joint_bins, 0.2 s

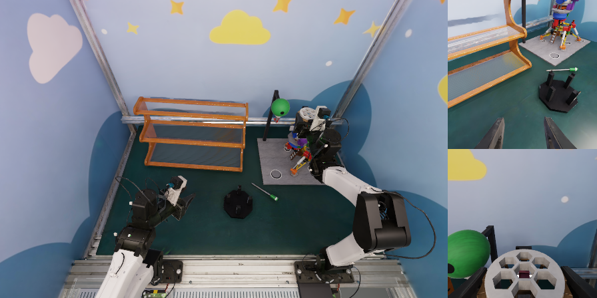R joints 4 89 56 42 3 1, 490 -274 338, 99 2 13, 2 -100 -2, 78. L joints -10 28 22 -16 27 10, 222 187 199, 73 -59 -34, -63 -78 0, 44. Camera -138 74 882, 64 -2 -77, 0 -100 2

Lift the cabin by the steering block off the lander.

141 130 117 141 140 127 169 128 128 128 128 128 128 121
